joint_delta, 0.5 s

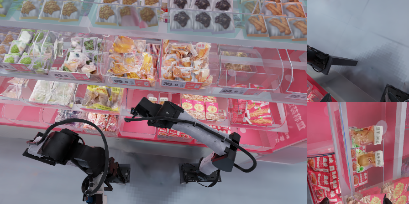R joints 60 91 97 -74 30 -27, 244 8 360, 60 5 -80, 80 -17 58, 51. L joints -105 40 81 -92 15 53, -70 153 411, -42 -54 -73, -37 83 -41, 51. Camera -113 33 1025, 53 -2 -85, -1 -100 2

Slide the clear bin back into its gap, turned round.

R551432402403550695501 L500500500500500500501
